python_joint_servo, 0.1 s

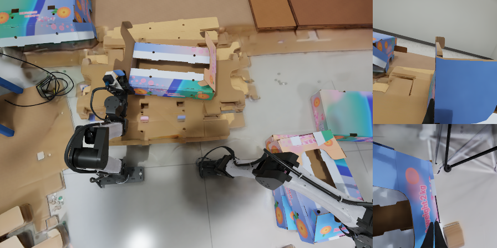R joints -132 111 121 -69 -15 -37, -281 -607 275, -14 -55 -82, -99 5 13, 0. L joints -8 86 23 71 -2 -15, 406 179 233, 99 -10 13, -14 -96 26, 3. Camera -151 -29 1017, 36 -6 -93, -8 -100 3
right.servo_j([-2.308, 1.943, 2.119, -1.209, -0.263, -0.645])
right.gripper.move(0.000)
left.servo_j([-0.140, 1.509, 0.407, 1.231, -0.031, -0.256])
left.gripper.move(0.003)

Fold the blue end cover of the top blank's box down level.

right.servo_j([-2.335, 2.013, 2.111, -1.208, -0.366, -0.584])
left.servo_j([-0.142, 1.498, 0.409, 1.219, -0.045, -0.253])
left.gripper.move(0.000)
